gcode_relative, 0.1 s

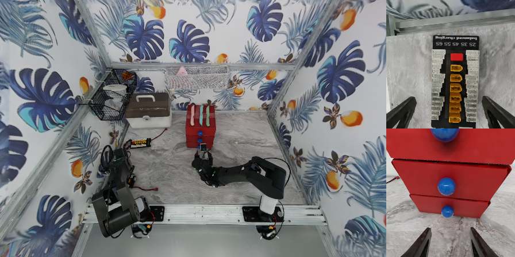R 314 2 95, 95 6 -31, 7 -100 2, 50. L 161 452 44, 1 41 -91, 99 -10 -3, 91. Camera -127 56 862, 63 0 -77, 0 -100 0

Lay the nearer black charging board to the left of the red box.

T1 G91 G1 X0.0 Y0.0 Z0.0 A0.0 B0.0 C0.0 S49.9
T2 G91 G1 X0.0 Y0.0 Z-5.3 A0.1 B-0.1 C0.2 S92.5
